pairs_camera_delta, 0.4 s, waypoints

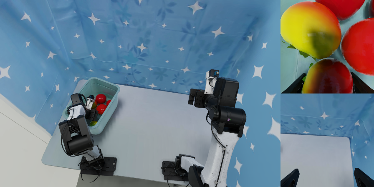R 269 3 681, 7 -26 96, 99 10 -4, 94. L -325 137 1032, 2 21 98, 97 23 -7, 75. Camera 971, 3 -57 -82

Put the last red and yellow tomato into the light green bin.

R: position x=+0 y=+0 z=+0 rotation rx=+0.0 ry=+0.0 rz=+0.0 grip=+1 | L: position x=+8 y=-57 z=-112 rotation rx=+1.2 ry=+0.6 rz=-0.9 grip=-1
